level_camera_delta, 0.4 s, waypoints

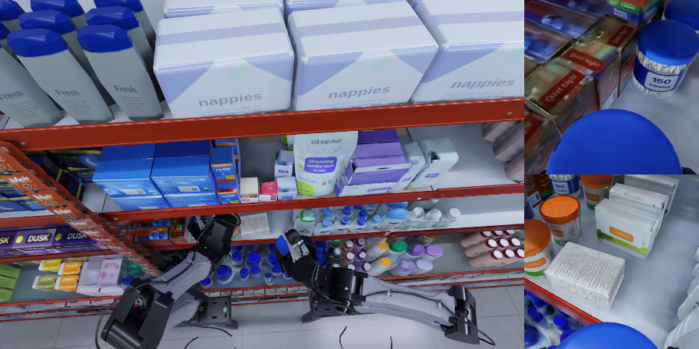R 54 843 252, -46 46 76, 85 -1 52, 70. L -223 883 364, -46 44 77, 85 -4 53, 71. Camera 980, -2 86 51, 100 2 0

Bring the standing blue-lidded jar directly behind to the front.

R500500500500500500495 L500498448492507504496
